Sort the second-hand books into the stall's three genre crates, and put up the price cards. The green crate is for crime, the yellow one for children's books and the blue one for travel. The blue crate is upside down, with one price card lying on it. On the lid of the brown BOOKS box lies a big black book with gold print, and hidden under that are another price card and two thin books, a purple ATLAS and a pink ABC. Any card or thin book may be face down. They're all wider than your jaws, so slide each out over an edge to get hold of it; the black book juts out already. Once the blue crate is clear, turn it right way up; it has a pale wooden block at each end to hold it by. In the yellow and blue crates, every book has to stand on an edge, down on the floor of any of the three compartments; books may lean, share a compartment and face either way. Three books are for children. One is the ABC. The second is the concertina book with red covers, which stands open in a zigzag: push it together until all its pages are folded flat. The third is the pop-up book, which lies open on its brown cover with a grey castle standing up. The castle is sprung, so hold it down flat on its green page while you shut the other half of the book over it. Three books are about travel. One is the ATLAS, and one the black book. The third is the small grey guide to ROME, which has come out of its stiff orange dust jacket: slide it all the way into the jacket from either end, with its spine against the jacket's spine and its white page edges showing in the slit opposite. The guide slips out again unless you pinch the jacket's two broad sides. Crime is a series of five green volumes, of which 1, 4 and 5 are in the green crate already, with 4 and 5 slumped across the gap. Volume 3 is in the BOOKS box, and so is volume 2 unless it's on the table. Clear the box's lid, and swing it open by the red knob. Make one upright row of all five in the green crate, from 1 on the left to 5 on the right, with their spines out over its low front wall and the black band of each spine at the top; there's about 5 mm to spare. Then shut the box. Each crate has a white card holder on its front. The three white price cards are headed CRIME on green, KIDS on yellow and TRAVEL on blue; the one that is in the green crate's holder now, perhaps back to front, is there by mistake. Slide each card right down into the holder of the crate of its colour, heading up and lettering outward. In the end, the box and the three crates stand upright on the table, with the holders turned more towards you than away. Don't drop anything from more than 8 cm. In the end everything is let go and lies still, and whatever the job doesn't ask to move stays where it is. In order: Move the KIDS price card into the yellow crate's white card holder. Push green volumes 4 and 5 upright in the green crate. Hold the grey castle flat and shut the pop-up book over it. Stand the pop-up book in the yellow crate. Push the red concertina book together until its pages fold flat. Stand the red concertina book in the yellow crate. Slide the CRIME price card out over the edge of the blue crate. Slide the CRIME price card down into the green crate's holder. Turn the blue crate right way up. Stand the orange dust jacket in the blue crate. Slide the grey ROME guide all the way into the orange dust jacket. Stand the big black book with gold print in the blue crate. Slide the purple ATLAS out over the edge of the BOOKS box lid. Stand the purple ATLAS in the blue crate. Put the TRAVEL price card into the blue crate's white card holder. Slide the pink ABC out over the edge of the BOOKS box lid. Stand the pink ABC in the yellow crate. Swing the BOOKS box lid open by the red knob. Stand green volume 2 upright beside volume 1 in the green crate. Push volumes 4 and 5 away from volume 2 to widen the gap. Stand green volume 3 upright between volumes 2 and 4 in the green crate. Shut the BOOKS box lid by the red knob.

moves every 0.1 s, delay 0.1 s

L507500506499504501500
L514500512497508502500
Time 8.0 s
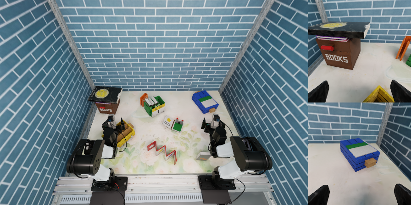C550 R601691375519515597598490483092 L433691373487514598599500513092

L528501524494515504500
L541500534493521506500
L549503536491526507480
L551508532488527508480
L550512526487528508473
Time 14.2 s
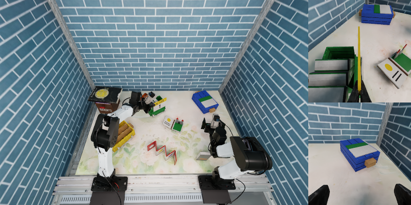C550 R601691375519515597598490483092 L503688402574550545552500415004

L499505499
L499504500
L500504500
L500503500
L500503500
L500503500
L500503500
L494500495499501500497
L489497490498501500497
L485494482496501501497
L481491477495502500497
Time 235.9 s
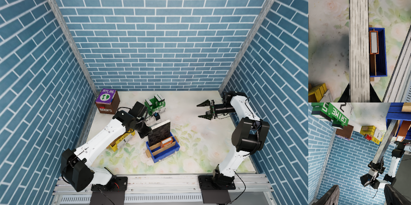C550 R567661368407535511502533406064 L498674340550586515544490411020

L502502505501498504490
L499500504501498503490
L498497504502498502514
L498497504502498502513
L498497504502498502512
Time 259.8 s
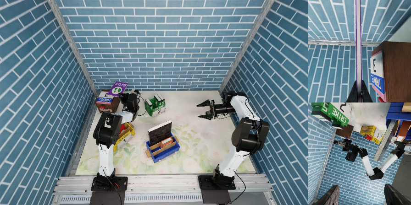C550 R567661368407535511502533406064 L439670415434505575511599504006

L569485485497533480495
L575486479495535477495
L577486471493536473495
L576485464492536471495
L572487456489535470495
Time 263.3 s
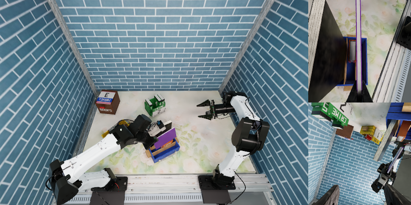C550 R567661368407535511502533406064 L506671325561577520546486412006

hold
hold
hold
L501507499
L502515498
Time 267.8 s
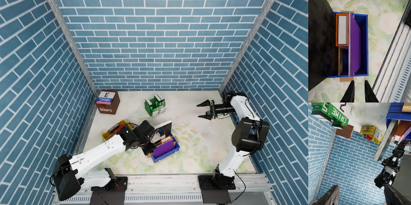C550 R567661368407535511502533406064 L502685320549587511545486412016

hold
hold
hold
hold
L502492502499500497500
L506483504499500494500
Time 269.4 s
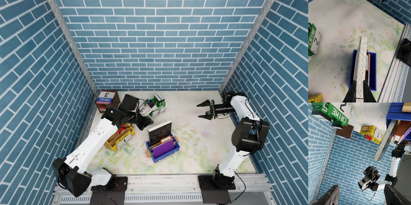C550 R567661368407535511502533406064 L497655347567569527555477420011

L455517562498482507500
L451517563499482507500
L448516562500482506500
L445516561501483506500
L443514560503483505500
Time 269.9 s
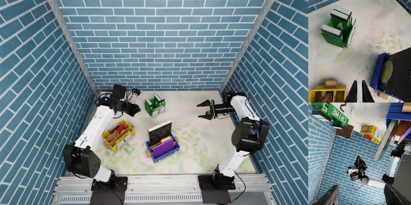C550 R567661368407535511502533406064 L477661371554574540575478438009

L441513561505484505500
L439512559506485504491
L437512558507486504491
L435512556507486504500
L433513554508487504500
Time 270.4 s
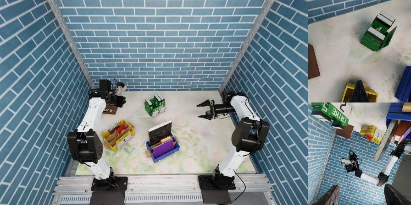C550 R567661368407535511502533406064 L451666392541575553588483457000

L432513551509488504500
L430513549509488505500
L430512545510489505500
L431511543510489505500
L434511538510490506500
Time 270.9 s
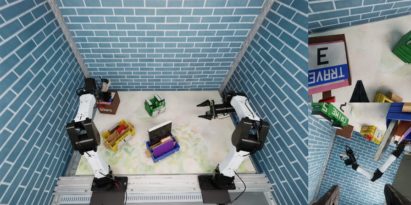C550 R567661368407535511502533406064 L422672408527571565596489473000

L437511535510491506500
L441513532510492506500
L442516530509492506500
L454516526507493505500
L465516523505495505500
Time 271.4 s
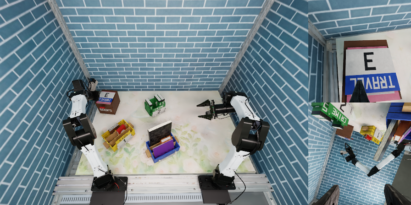C550 R567661368407535511502533406064 L397677417515566574599495485000

L481511517504497504500
L490506514503499503500
L494504510503499503500
L495504509502499502500
L496506508
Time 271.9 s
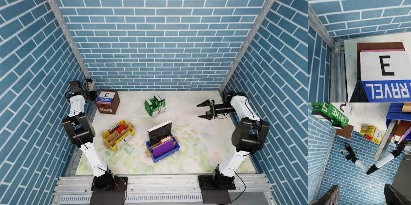C550 R567661368407535511502533406064 L392678420511564576599498487000

L496507507
L497507507
L498506505
L499502503
L500498502
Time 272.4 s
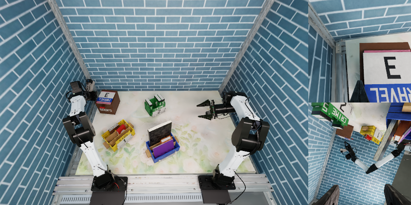C550 R567661368407535511502533406064 L390681421510564576599499488000

L501497501
L501498501
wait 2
L502505503
L504509507
L504512509
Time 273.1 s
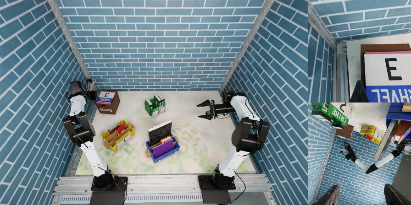C550 R567661368407535511502533406064 L390680422509563577599500488000

L505513509
L505511508
L503508507
L502506506
L502507504
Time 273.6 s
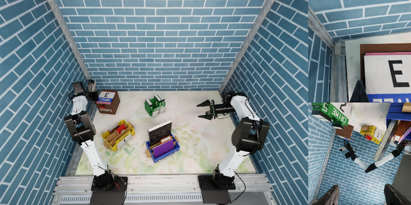C550 R567661368407535511502533406064 L391684425509564577599500488000

L503508503
L503507502
L504508501
L504509499
L504510499
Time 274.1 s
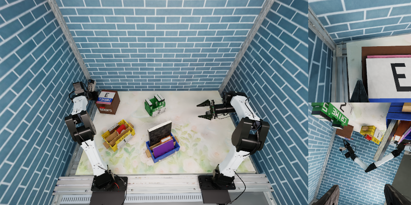C550 R567661368407535511502533406064 L390684426508562578599501488000

L504511498498500498500
L505511498498500498500
L504511498498500498500
L504508498
L502504499
hold
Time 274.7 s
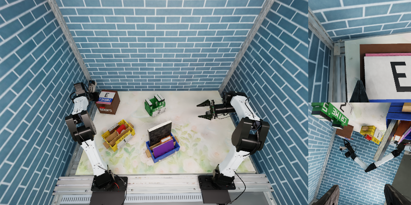C550 R567661368407535511502533406064 L391686426509563577599500489000

hold
hold
hold
hold
L500499500500501500536
L500499500500500500536
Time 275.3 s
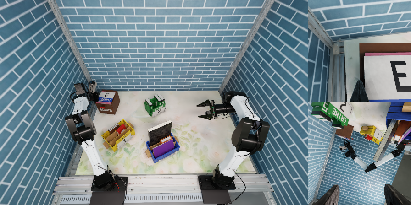C550 R567661368407535511502533406064 L391687425509563577599500489006

L500499500500501500524
hold
hold
hold
hold
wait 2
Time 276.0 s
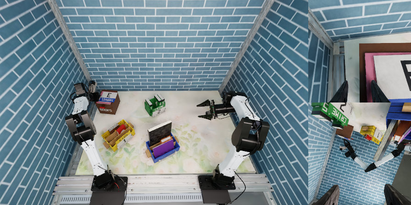C550 R567661368407535511502533406064 L391687425509563577599499488035

L500498500
L499498501
L499497501
L499498501
hold
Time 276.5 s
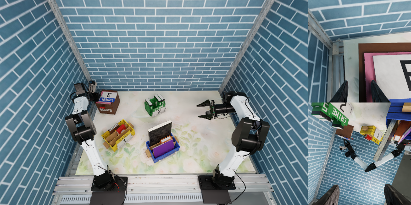C550 R567661368407535511502533406064 L392687426510563577599499488035

hold
hold
L500499500500499500528
L500499500500499500528
L500499500500499500515
hold
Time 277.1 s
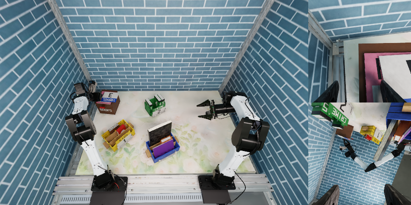C550 R567661368407535511502533406064 L392687426510563577599499488063

hold
hold
L499499500500499500480
L499499500500499500480
L499499500500499500489
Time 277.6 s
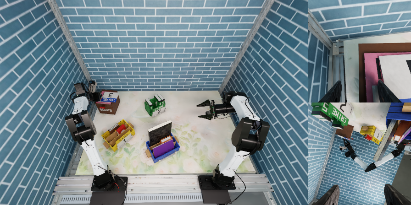C550 R567661368407535511502533406064 L392687426510563577599499488049

hold
hold
hold
L500492500
L500485499
L500479499
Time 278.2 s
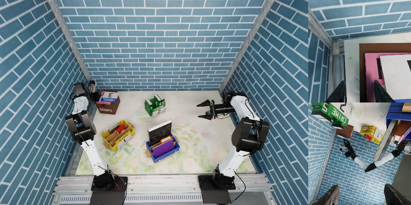C550 R567661368407535511502533406064 L391687426509563577599499489044

L501477499
L501483498
L501491497
L502496497
L502497498
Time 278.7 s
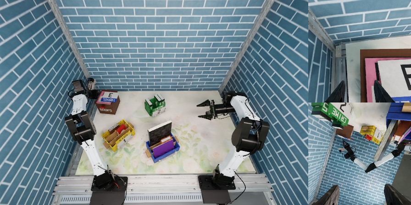C550 R567661368407535511502533406064 L391681426509563577599499489044

L501495499
L501495499
L500495500
L500496500
L500496500
